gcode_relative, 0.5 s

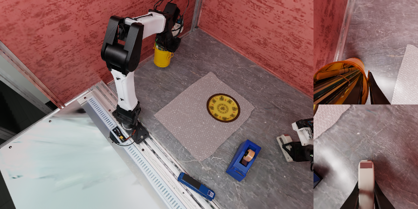R 419 -217 40, 25 39 -88, 80 -60 -4, 25. L 384 439 125, 42 8 -90, 24 -97 3, 13. Camera -99 -10 738, 31 37 -87, 75 -66 -2

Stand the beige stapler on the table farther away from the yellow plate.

T1 G91 G1 X12.4 Y-63.8 Z3.0 A0.0 B-0.3 C4.7 S0.0
T2 G91 G1 X23.0 Y-7.0 Z-0.6 A0.3 B0.2 C11.0 S0.0
